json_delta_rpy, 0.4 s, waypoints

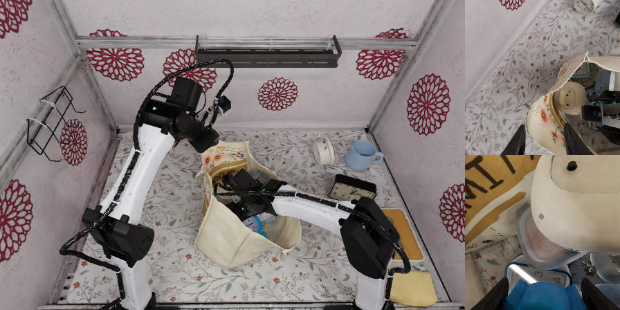R 298 46 82, 27 34 -90, 57 -81 -14, 75. L 410 118 321, 49 -35 -80, -75 -63 -18, 41. Camera -128 62 891, 64 -1 -77, -1 -100 0

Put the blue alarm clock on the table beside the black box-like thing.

{"right": {"position": {"x": 3.0, "y": -0.2, "z": 17.7}, "rotation": {"roll": 1.5, "pitch": -2.1, "yaw": 0.0}, "grip": 0.61}, "left": {"position": {"x": -0.1, "y": 0.1, "z": 0.2}}}
